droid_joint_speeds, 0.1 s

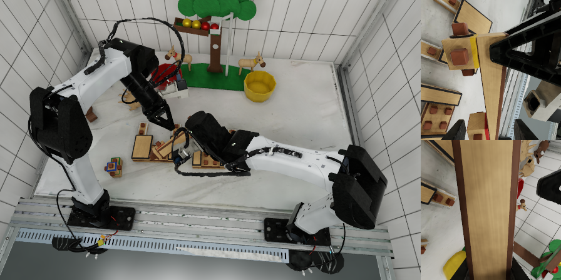R joints 62 85 58 -15 26 -88, 257 23 181, 70 39 -60, 34 56 75, 31. L joints -18 104 93 -90 40 45, 251 106 199, -36 -57 -74, -73 -33 60, 48. Camera -147 -41 847, 48 3 -88, 7 -100 1

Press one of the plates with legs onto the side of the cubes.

[-0.01, 0.00, 0.00, 0.00, -0.01, 0.00, 1.00, -0.03, -0.02, -0.07, 0.09, 0.00, -0.04, 0.48]
